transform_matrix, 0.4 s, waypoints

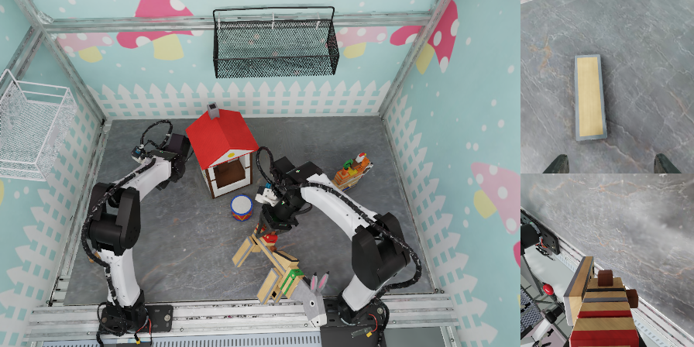R 194 -60 144, -38 55 -74, 17 -75 -64, 31. L 450 296 63, 37 54 -75, 88 -48 8, 62. Camera -105 -27 986, 51 -3 -86, -3 -100 2
right matrix: 0.909 0.169 -0.381 0.194 0.369 -0.750 0.548 -0.060 -0.194 -0.639 -0.744 0.144; gripper: 0.031
left matrix: 0.312 0.876 0.368 0.450 0.691 -0.475 0.545 0.296 0.652 0.085 -0.753 0.063; gripper: 0.062

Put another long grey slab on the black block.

right matrix: 0.909 0.169 -0.381 0.194 0.370 -0.750 0.548 -0.060 -0.193 -0.639 -0.744 0.144; gripper: 0.000
left matrix: 0.311 0.912 0.268 0.444 0.647 -0.410 0.644 0.318 0.697 -0.027 -0.717 0.049
